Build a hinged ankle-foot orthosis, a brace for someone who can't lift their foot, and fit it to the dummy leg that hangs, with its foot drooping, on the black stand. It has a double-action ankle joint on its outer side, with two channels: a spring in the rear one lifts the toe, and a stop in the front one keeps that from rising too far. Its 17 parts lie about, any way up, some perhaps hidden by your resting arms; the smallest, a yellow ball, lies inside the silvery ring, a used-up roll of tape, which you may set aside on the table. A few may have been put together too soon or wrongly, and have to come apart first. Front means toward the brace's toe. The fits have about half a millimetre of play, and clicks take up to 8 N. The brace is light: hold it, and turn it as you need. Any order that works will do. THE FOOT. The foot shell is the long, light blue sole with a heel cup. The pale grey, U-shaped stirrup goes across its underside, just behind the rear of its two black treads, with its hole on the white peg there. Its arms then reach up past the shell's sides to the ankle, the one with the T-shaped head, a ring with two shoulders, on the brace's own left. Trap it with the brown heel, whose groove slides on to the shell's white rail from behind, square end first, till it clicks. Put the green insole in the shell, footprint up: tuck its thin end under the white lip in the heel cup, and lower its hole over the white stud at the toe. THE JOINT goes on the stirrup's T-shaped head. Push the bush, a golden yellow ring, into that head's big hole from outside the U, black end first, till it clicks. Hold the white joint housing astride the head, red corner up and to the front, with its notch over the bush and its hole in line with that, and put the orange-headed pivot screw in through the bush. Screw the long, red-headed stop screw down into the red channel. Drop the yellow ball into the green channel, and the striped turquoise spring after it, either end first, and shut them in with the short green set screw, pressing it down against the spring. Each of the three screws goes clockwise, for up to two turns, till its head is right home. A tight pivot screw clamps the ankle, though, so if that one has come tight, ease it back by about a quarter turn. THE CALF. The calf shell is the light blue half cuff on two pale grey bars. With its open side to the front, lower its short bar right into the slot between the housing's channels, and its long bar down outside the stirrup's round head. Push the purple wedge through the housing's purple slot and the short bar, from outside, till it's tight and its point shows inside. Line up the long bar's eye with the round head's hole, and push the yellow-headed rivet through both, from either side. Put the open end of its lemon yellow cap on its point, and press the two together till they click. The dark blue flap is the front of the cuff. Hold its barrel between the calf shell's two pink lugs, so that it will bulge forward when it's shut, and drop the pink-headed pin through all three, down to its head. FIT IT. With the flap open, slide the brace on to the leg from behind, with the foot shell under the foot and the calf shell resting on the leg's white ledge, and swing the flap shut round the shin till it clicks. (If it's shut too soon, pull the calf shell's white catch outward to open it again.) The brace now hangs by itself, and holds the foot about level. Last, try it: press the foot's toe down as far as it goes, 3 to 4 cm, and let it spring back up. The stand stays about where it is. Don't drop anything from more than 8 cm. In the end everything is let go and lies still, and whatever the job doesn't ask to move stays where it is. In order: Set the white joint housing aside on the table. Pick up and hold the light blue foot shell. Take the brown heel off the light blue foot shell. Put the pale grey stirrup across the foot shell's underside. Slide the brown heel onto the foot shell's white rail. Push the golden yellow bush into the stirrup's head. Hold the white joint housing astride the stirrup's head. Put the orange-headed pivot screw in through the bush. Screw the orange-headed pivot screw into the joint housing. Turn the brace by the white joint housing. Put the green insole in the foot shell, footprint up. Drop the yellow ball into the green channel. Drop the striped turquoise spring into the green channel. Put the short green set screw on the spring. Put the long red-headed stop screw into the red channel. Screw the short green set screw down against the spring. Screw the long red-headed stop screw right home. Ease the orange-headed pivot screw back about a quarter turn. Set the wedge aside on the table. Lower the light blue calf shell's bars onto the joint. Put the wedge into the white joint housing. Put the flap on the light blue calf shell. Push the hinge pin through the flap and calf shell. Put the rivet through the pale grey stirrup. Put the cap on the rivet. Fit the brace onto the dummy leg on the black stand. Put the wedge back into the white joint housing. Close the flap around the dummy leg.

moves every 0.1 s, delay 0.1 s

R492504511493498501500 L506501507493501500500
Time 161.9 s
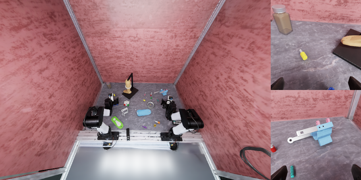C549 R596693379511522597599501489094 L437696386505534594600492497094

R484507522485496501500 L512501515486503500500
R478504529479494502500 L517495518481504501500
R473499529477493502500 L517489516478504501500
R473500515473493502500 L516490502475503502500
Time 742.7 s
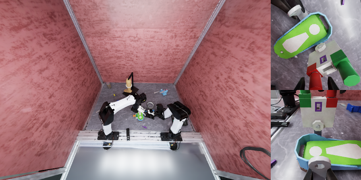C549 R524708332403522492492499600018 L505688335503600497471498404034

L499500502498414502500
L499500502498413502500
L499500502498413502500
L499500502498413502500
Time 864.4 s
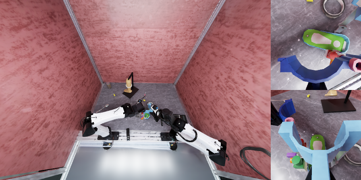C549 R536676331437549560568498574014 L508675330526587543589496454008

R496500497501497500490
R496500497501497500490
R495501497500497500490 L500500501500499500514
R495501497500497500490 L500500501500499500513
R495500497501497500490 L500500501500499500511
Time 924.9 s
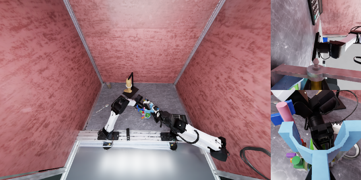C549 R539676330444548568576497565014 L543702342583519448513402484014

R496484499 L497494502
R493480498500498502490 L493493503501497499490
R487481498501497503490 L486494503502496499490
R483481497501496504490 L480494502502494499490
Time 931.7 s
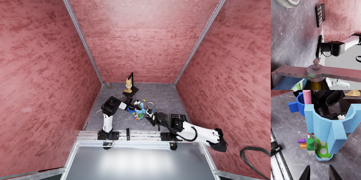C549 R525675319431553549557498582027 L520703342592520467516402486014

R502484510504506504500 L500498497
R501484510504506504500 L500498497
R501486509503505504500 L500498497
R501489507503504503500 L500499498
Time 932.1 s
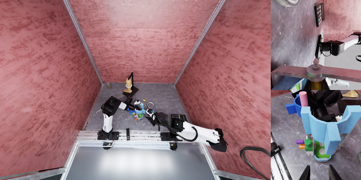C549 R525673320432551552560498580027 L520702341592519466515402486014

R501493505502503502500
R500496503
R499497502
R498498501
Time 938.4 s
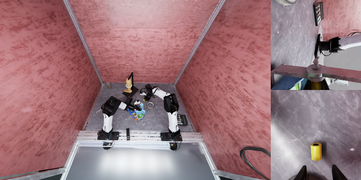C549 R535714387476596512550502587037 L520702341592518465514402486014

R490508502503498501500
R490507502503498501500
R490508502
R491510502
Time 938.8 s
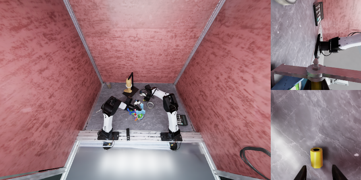C549 R534716388476596513549501587037 L520702341592518465514402486014

R491511502
R492509501
R492506500
R493503500
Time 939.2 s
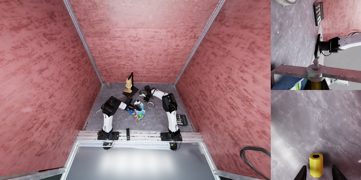C549 R534719388476596512549501587037 L520702341592518465514402486014

R493501500
R494501500
R494501500
R495501499
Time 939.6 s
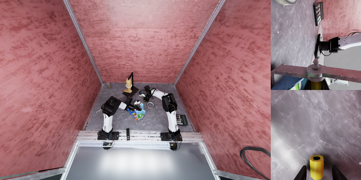C549 R533719388475596513548500588037 L520702341592518465514402486014

R497501500
hold
hold
hold
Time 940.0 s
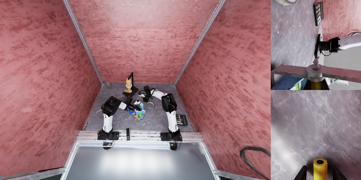C549 R532719388475596513548500588037 L520702341592518465514402486014

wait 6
R501499501500500500463
R501499501500500500463
R501499500500500500484
R501499500500500500485
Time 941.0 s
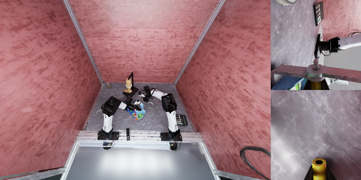C549 R532719388475596513548500588017 L520702341592518465514402486014

R500499500500500500485
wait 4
R500486501502498501490
R499473501504496502490
R497466504509490504490
R495459507515485506490
R491455509519481509490
R490458509521479511490
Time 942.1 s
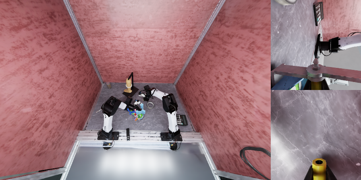C549 R531713388472594518539494592017 L520702341592519465514402486014

R489465509521477511490
R490470509522477511490
R490472509523476512490
R489472509524476512490
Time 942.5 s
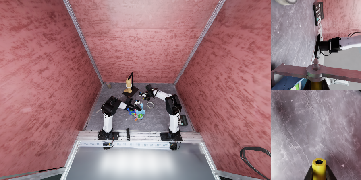C549 R530709389462589525521482596017 L520702341592519465514402486014

R489472510525476513490
R489473509526476513490
R493474507527476513490
R496474506528477513490
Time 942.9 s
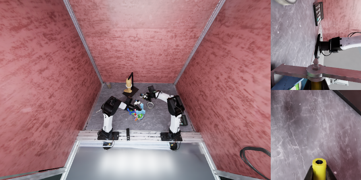C549 R529708390449581530503467594017 L520702341592519465514402486014

R500472505530478513490
R502470504531478512490
R505469500533479512490
R508467497534480511490
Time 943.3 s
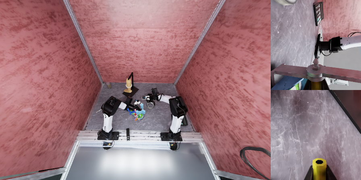C549 R533708388438570535491449585017 L520702341592519465514402486014

R509468490535481510490
R509467486536481509490
R503468478536480508490
R499469473536480507490
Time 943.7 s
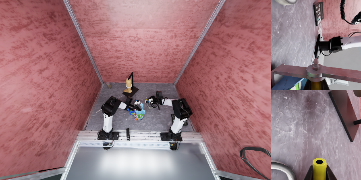C549 R538707382429558541482430569017 L520702341592519465514402486014

R490470467535479506490
R485470464533479505490
R484471474528483504490
R481473472527483504490
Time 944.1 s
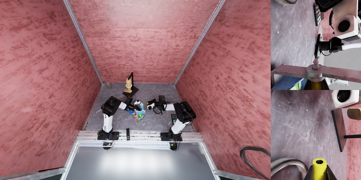C549 R537705371422547540474416548017 L520702341592519465514402486014

R480476470525483504490
R482480468522484504490
R483482473518487504490
R484483479516490504490
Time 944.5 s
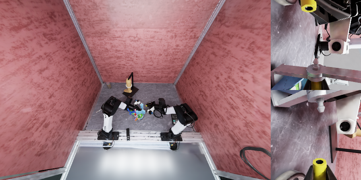C549 R533704362417542536469410532017 L520702341592519465514402486014

R485485482513493504490
R488485487511495504490
R490486491510497503490
R492487494509498503490
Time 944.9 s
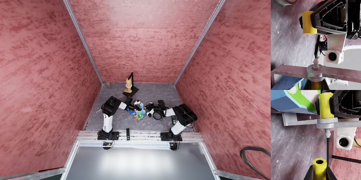C549 R529704357414539534468409525017 L520702341592519465514402486014

R492489494507499503490
R493490494506500503490
R493491494505500503490
R494492494505500503490
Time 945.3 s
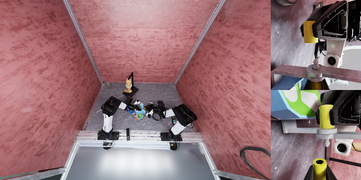C549 R527704355414538533468408523017 L520702341592519465514402486014

R496492496504500503490
R497492498504500502490
R498492499504500502490
R498492499504500502490
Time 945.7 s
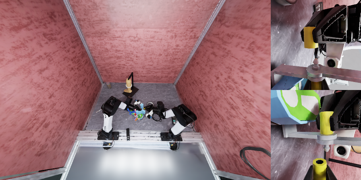C549 R526704354414537534468408522017 L520702341592519465514402486014

R498492499503500502490
R498492498503500502490
R498493499503500502490
R499493499503500502490
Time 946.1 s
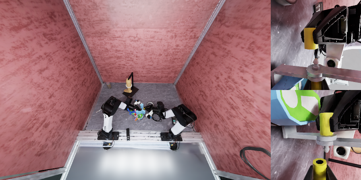C549 R526704353414537534469407521017 L520702341592519465514402486014

R499493501503500502490
R500495501
R500498501
hold
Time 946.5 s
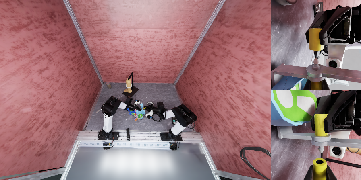C549 R526702354413534535470406518017 L520702341592519465514402486014

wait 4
R498501500500499500490
R495500500500497500490
R493500499501497500490
R491500497501496500490
R492500498501497500490
R494500500
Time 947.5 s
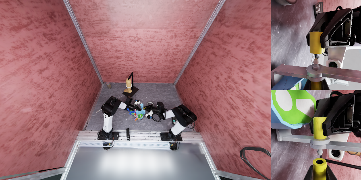C549 R525702353412534534470406518017 L520702341592519465514402486014

R496501502
R497501502
R497501502
R497501502
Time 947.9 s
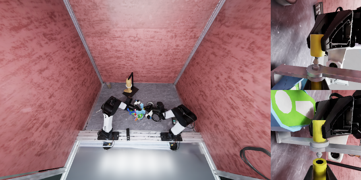C549 R524702353412534534470406517017 L520702341592519465514402486014

R497500502
R497499502
R498498502
hold
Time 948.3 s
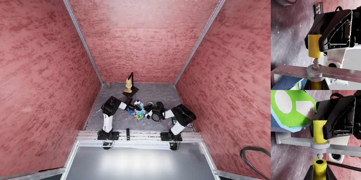C549 R524702353412534533470406517017 L520702341592519465514402486014

hold
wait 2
R499500498
R497500497
R496500495
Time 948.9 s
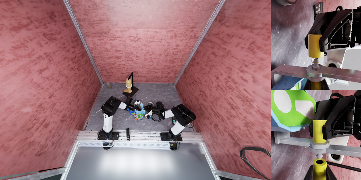C549 R523702353412534533470406516017 L520702341592519465515402486014

R496500495
R499501497
R500501497
R500500497
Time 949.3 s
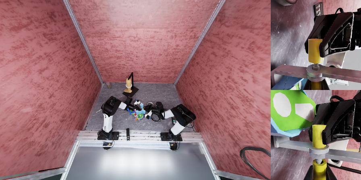C549 R522702353412534533470406515017 L520702341592519466515402486014

R500500497
R500500497
R500500497
R500500497
R500500497
R500500497
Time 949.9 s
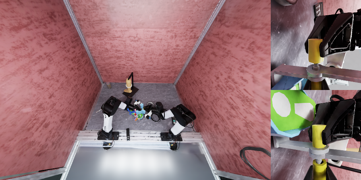C549 R522702353412534534470406516017 L520702341592519466515402486014

R500500497
R500500497
R500500497
R500500497
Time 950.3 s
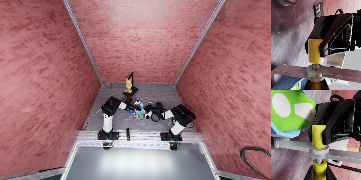C549 R522702352412534534470406516017 L520702341592519466515402486014

hold
hold
hold
hold
R499500498499498500490 L501500500
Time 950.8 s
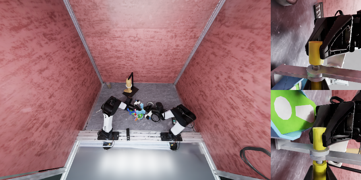C549 R522702352412534533470406516017 L520702341592519466515402486014

R497500495499497501490 L501499501
R494499490498495502490 L501500504502499500490
R492498487498493502490 L501501506503498501490
R491498485498492503490 L502501506503497501490
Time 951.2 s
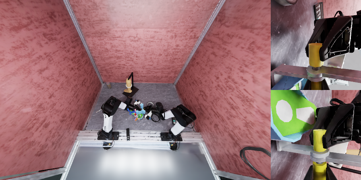C549 R522702351411534532470406517017 L520702341592519466515402486014

R491497484498491503490 L503501508504497501490
R492497485498492503490 L503501509505497501490
R491497482498491503490 L503500512506496501490
R490497480498489504490 L504500513507496501490
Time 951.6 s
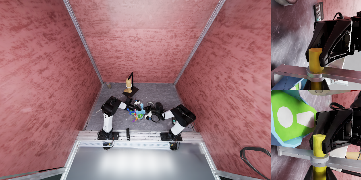C549 R521702350411534530470406517017 L520702341592519466515402486014

R489496477498488504490 L505500515508495501490
R488496477498488504490 L505500514508495501490
R488496476498488504490 L505500514508495501490
R488497476498488504490 L505500514508495501490
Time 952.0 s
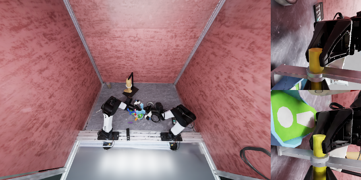C549 R521702350411534530470406517017 L520702341592519466515402486014

R488497476498488504490 L505500515508495501490
R488496476498488504490 L505500515508495501490
R488496477498488504490 L505500515508495501490
R488497477498488504490 L505500515508495501490
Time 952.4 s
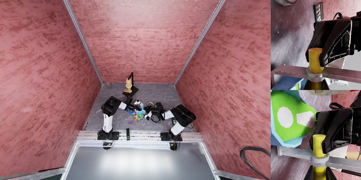C549 R521702349411534530470406517017 L520702341592518465514402486014

R487497477498488504490 L505500515508495501490
R487496477498488504490 L505500515508495501490
R487497477498488503490 L505500515508495501490
R490497481498490503490 L504500513507496501490
R492498485499492503490 L504500511506497501490
R494498488499494502490 L504500508505497501490
R495498491500495502490 L503500506504498500490
R497499494500497501490 L503500505503498500490
R498499497500499501490 L502499503502499500490
R498499497 L502500503
R500500500501500500490 L502500502
R501500502501501500490 L501500500501500500490
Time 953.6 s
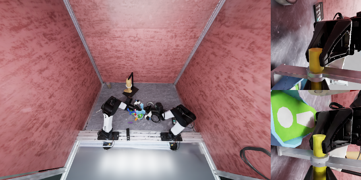C549 R521702350411534530470406518017 L520702341592518465515402487014

R501500503 L501500499
R503500506502503499490 L501499498500501499490
R504501508502505499490 L501499496
R504501509502505499490 L500500496
R504501509502505499490 L500499496
R504501509502505499490 L500500496
R504501508502504499490 L500500496
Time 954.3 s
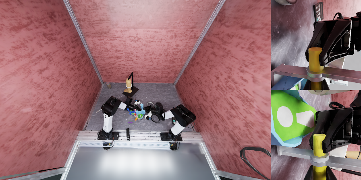C549 R521702350411534531470406518017 L520702341592518466514402487014

R504501508502504499490 L500499496
R504501508502504499490 L500499496
R504501508502504499490 L500500496
R504501508502504499490 L500500496
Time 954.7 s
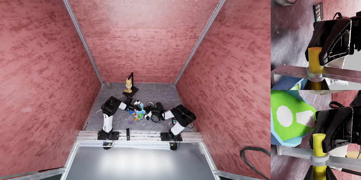C549 R521702350411534531470406518017 L520702341592518466514402486014

R503501507501504499490 L500500496
R502501506501503499490 L501500496
R502501505501503499490 L501500496
R502501505501503499490 L500500496
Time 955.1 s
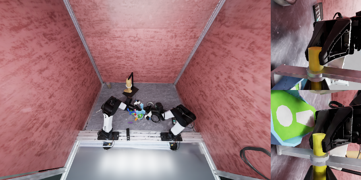C549 R521702350411534531470406517017 L520702341592518466514402486014

R502500505 L500500496
R502500505 L500499496
R502500504 L500499496
R502500504 L500499496
R502500504 L500499496
R501500503501501500490 L500499497
R501500502 L500499497
R500499501500500500490 L500499498
R500499500500499501490
L500499499
R500499499500498501490
R499499498500497501490 L500499500499501500490
R499499497499497501490
R499498497499497501490
R499498497499497501490
R499498498499497501490
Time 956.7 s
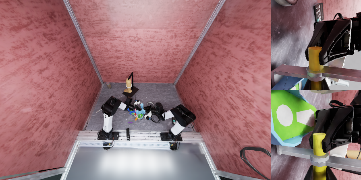C549 R521702350412534532470406518017 L520702341592519466515402486014

R499498498500497501490
R499498498500497501490
R499498498500497501490
R498498498500497502490
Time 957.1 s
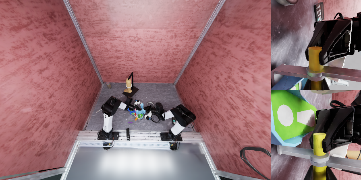C549 R522702350411534531470406517017 L520702341592519466515402486014

R498498498500497501490
R498498499
R498498499
R498498499
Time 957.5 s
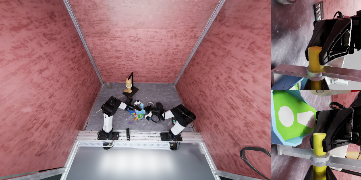C549 R522702350411534530470406517017 L520702341592518465515402487014

R498499500
R498499500
hold
hold
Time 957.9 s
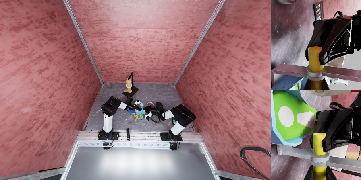C549 R521702350411534529470406517017 L520702341592518465515402487014

hold
R499499500500500501514
R499499500500500501512
R499499500500500501510
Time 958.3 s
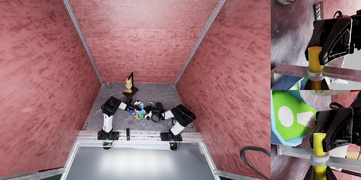C549 R521701351411533531471406516028 L520701340592517464513402487014

R500502495 L501502503
R501506493497499499500 L501503505502497502490
R501506493497499499500 L501503505502497502490
R501506493497499499500 L501503505502497502490
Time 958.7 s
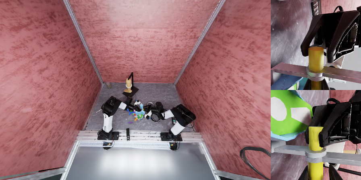C549 R521700352411532532471405515028 L520701340592516463513402488014

R501506493497499499500 L501503505502497502490
R506504492497499499500 L501503505502498502490
R510501492 L501503504502498502490
R513497492 L501502503
R514492493 L500501502
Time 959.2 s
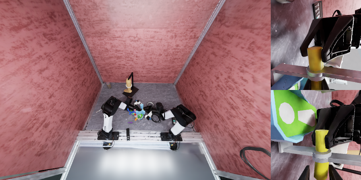C549 R523702350411534531471406518028 L520702341592518465514402487014

R510492493
R508495492
R507497492500497500500
R508497492
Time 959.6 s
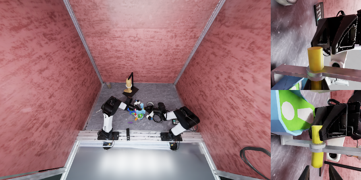C549 R527700349411533532471406518028 L520702341592519466515402486014

R509495493
R508495493501497500500
R507495493501497500500
R504498493500497500500
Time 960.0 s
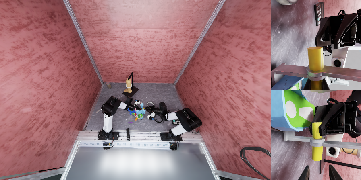C549 R529699349411533532471406518028 L520702341592519466515402486014

R502499493
R501499494
R501499495
R501498496
